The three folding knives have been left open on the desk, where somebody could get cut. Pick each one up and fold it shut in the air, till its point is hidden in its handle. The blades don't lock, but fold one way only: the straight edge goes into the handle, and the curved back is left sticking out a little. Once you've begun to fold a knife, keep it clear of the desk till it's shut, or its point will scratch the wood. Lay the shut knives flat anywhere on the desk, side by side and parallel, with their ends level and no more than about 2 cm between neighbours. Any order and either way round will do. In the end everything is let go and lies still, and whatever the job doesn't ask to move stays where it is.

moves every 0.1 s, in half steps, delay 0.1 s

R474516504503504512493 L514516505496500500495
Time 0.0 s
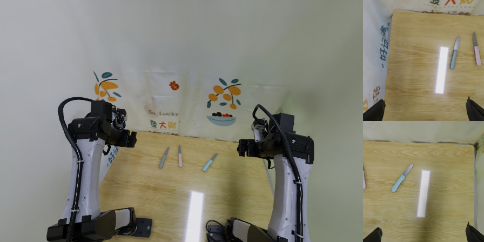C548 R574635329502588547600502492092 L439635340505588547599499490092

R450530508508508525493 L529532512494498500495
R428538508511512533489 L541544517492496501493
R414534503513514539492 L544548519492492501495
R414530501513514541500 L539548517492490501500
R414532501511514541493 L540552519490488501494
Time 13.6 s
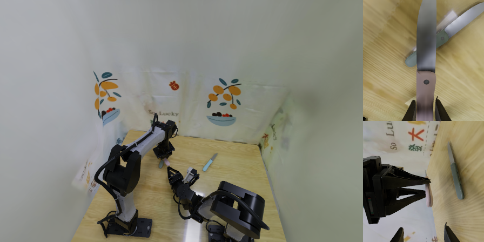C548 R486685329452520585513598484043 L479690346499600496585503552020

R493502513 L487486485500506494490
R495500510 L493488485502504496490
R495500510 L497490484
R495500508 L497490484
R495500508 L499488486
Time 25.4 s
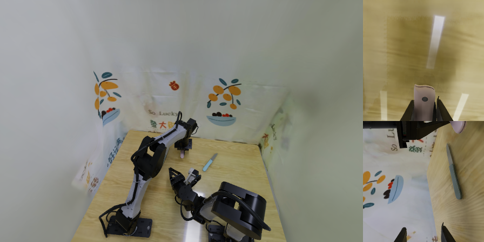C548 R488685328452519586512598484036 L506702368501599511600500493023

R485494509 L510544505
R485492509 L508546501
R485496511 L504550498496502504490
R485498513 L504550496496502504490
R485498511 L504548496496502504490
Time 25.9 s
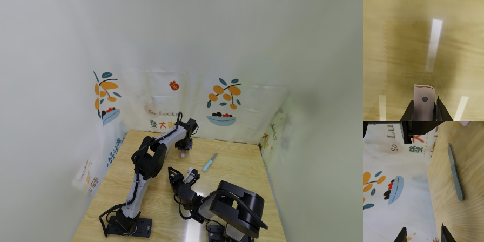C548 R487685329453519586511598484036 L507704369503599514600499492023

R487496507 L506542498496500504490
R488494505 L506538498496500504490
R488494505 L506536498496500504490
R488494505 L506534498
R488494505 L506534498
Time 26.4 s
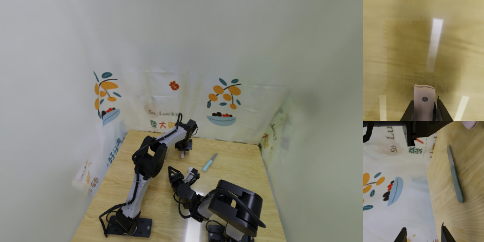C548 R487685330453519586511598484036 L507705369502599513600499492023

R490496503 L506534498
R494500500 L506526498
L504514500
L502502504
L502498504
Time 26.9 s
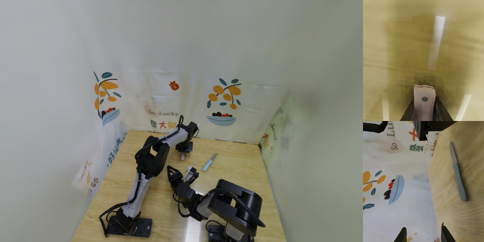C548 R485684331451519585511598485036 L507710368500599511600501491023

L502498504
L502498504
L502498504
L502498504
L502498504
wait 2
L500498500500500500514
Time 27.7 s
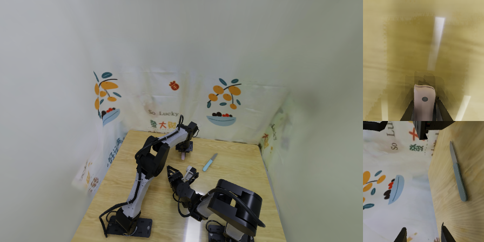C548 R485684331451519585511598485036 L507710368500599512600501492023

L500498500500500500508
hold
hold
L504488506
L507478511
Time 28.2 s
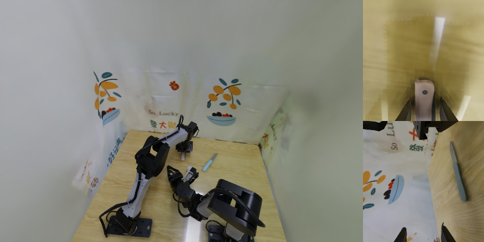C548 R485684331451519585511598485036 L507710369500599512600501492031

L507464509
L502458504
L477458490500506500507
L452460480500510500507
L427464466500514500512
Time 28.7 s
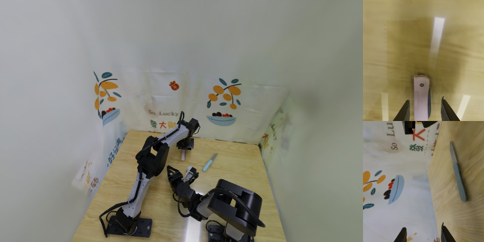C548 R485684331451519585511598485036 L508704370500599512600501492034

L417458467504516496508
L420462476506516496500
L422476472504518496508
L423492466502520496508
L423498462500520496500
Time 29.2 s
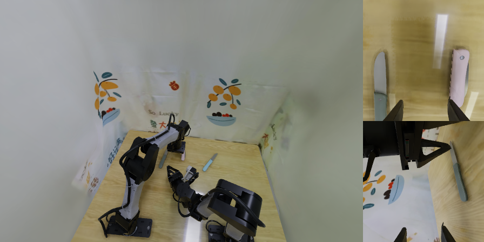C548 R485684331451519585511598485036 L493703363499599512599503483050

L442492473502516496500
L454490478502516494500
L460490477502514494500
L458492477502512494500
L464492481504510494500
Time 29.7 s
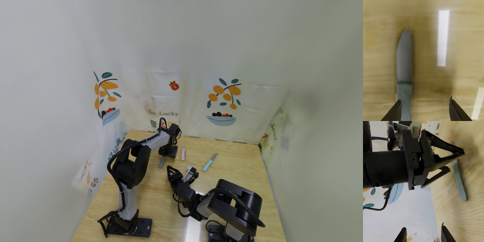C548 R485684331451519585511598485036 L484705358500599511597503477052

L470490482504510494500
L475490484502508494500
L477490486502508494500
L477490488502506494500
L477490486504506494500
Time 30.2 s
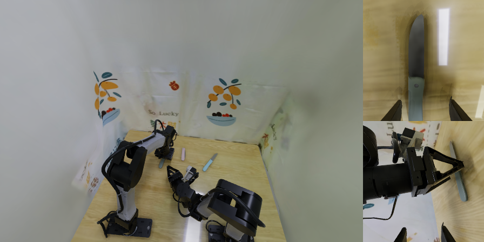C548 R485684331451519585511598485036 L478706356500599511596503473052

L479488488504506494500
L485486489504506494500
L489486491502504494500
L491488493502504494500
L491488493502502496500
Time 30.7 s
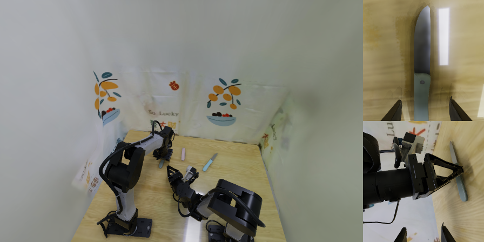C548 R485684331451519585511598485036 L476706355501599511596502471052

L491488493
L491486493
L494488495
L498492496
L500498496
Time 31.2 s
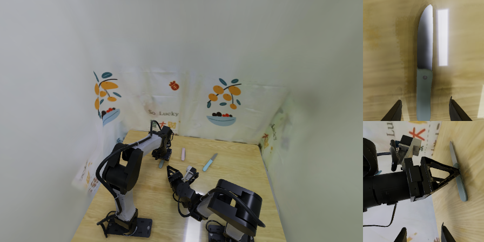C548 R485684331451519585511598485036 L475705355502599512596501471052

hold
hold
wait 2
L498510500
L496520500
L496524500
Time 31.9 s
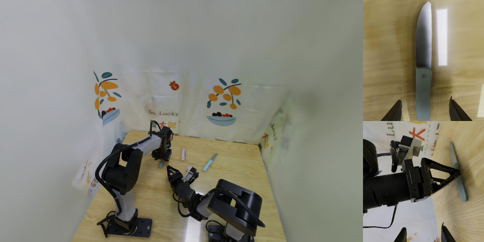C548 R485684331451519585511598485036 L475705354503599512595501470052

L498520500
L498520498
L498524498
L496528498
L496532498
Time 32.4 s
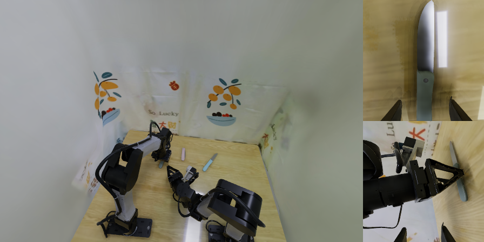C548 R485684331451519585511598485036 L475707354504599514596501470052

L496532496
L498528494
L498526494494500502500
L498524496494500502500
L498524494494500502500
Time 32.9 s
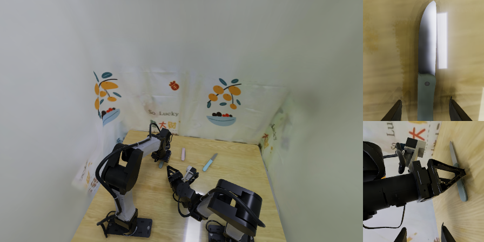C548 R485684331451519585511598485036 L475708355504599515596500470052

L498524494494500502500
L498520496
L498512498
L498512498
L500510498
